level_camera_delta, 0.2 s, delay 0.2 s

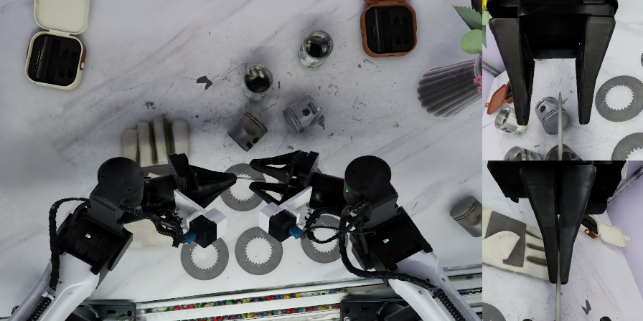R 41 690 8, -91 32 25, 1 -59 80, 40. L -8 688 1, 93 31 21, -2 59 -81, 2. Camera 865, 2 100 5, 100 -2 0

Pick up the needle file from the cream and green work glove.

R500501499499500500460 L500500500500500500498
